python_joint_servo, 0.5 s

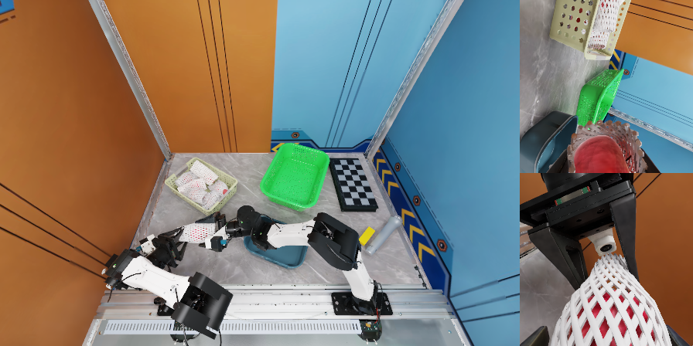R joints 63 121 75 44 -32 -48, 186 258 179, -9 99 -6, 69 10 71, 80. L joints 68 48 35 -87 71 -6, 177 314 185, 86 -41 -32, 40 11 91, 46. Camera -135 50 879, 65 0 -76, 0 -100 0
right.servo_j([1.100, 2.114, 1.305, 0.772, -0.560, -0.831])
right.gripper.move(0.080)
left.servo_j([1.190, 0.837, 0.617, -1.518, 1.239, -0.098])
left.gripper.move(0.046)

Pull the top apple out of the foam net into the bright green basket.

right.servo_j([1.085, 2.094, 1.283, 0.788, -0.569, -0.766])
left.servo_j([1.185, 0.840, 0.609, -1.540, 1.248, -0.077])
left.gripper.move(0.001)
